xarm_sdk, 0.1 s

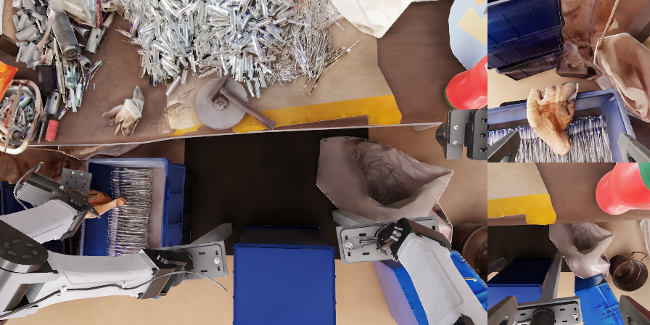R 187 -331 200, 19 -3 -98, -13 -99 1, 91. L 204 551 -54, 17 61 -77, 94 -33 -5, 91. Camera 146 -23 699, 10 11 -99, -14 -98 -13
right.set_servo_cartesian([187.5, -330.7, 199.7, 179.5, -11.3, -7.6])
right.set_gripper_position(842)
left.set_servo_cartesian([204.1, 550.6, -54.2, -176.5, -39.1, 68.6])
left.set_gripper_position(845)

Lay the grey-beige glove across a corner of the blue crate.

right.set_servo_cartesian([187.6, -330.7, 199.9, 179.5, -11.4, -7.5])
right.set_gripper_position(850)
left.set_servo_cartesian([199.1, 498.7, -11.5, -174.6, -18.6, 52.4])
left.set_gripper_position(850)
